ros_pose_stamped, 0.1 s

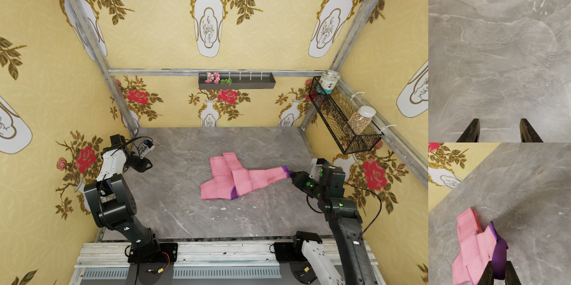R 246 -289 217, 78 19 -60, -25 -78 -58, 12. L 371 387 125, 41 -27 -87, -55 -83 0, 40. Camera -122 50 877, 64 0 -77, -1 -100 0
right_pose: {position: {x: 0.2464, y: -0.2887, z: 0.2172}, orientation: {x: -0.858, y: 0.247, z: -0.390, w: 0.223}}
right_gripper: {position: 0.0115}
left_pose: {position: {x: 0.3711, y: 0.3875, z: 0.1247}, orientation: {x: 0.926, y: -0.279, z: 0.243, w: 0.073}}
left_gripper: {position: 0.0397}

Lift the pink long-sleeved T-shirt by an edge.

right_pose: {position: {x: 0.2560, y: -0.3188, z: 0.2249}, orientation: {x: -0.835, y: 0.232, z: -0.464, w: 0.184}}
right_gripper: {position: 0.0000}
left_pose: {position: {x: 0.3711, y: 0.3873, z: 0.1248}, orientation: {x: 0.926, y: -0.279, z: 0.243, w: 0.074}}
left_gripper: {position: 0.0400}
